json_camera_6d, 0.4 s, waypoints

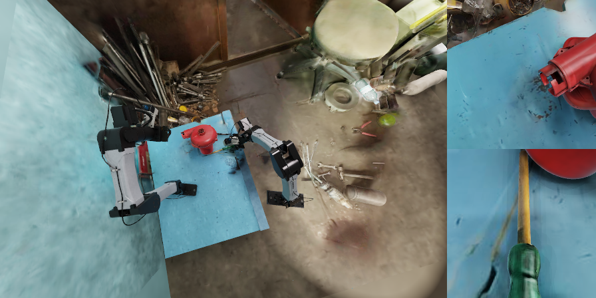R 38 -14 885, -68 41 61, -30 -91 27, 54. L -302 -84 643, 12 -21 97, 99 10 -10, 92. Camera 885, -7 -24 -97
{"right": {"position": [0.038, -0.014, 0.885], "rotation": [-0.663, 0.001, -0.749, -0.304, -0.914, 0.269], "gripper": 0.054}, "left": {"position": [-0.302, -0.084, 0.643], "rotation": [0.076, -0.973, -0.219, 0.990, 0.100, -0.101], "gripper": 0.092}}

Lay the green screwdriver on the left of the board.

{"right": {"position": [0.038, -0.014, 0.891], "rotation": [-0.681, -0.003, -0.732, -0.290, -0.917, 0.274], "gripper": 0.054}, "left": {"position": [-0.302, -0.084, 0.643], "rotation": [0.076, -0.973, -0.219, 0.990, 0.100, -0.101], "gripper": 0.092}}
